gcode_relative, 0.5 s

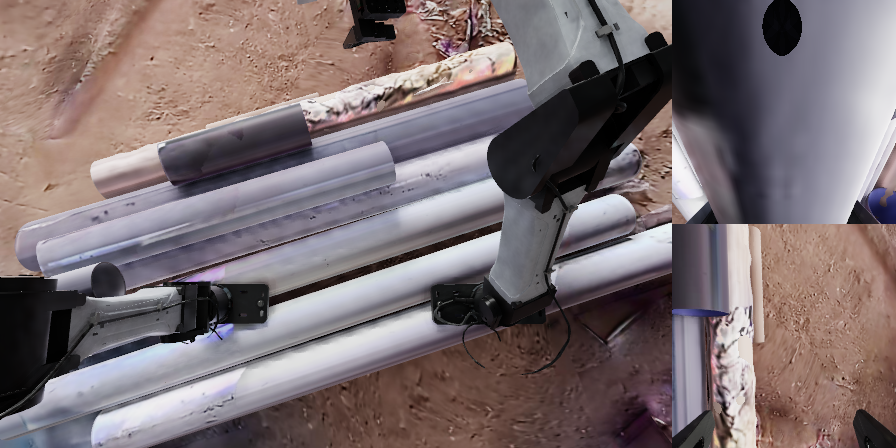R 436 13 290, 17 49 -85, 91 25 33, 94. L -3 496 227, 2 -10 -100, 96 28 -1, 70. Camera 44 19 707, 17 1 -99, 0 -100 -1

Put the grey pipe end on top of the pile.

T1 G91 G1 X4.0 Y-5.3 Z4.0 A0.4 B-0.6 C0.0 S94.6
T2 G91 G1 X52.0 Y-32.9 Z4.6 A0.1 B0.1 C-0.1 S53.7
